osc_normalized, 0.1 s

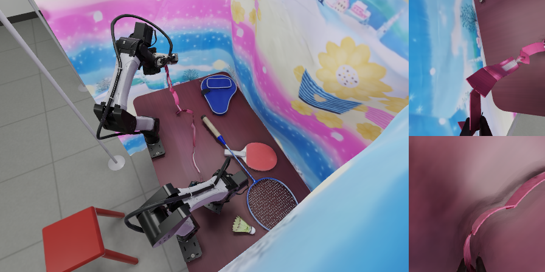R 143 -173 42, -12 13 -98, 74 67 0, 6. L 123 403 299, 34 48 -81, -20 -80 -56, 6. Camera 17 -389 956, 20 49 -85, 92 -39 0

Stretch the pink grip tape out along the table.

[-0.005, -0.118, 0.018, -0.005, -0.021, -0.215, 1.00, -0.022, 0.024, 0.034, 0.023, 0.026, -0.011, 0.92]
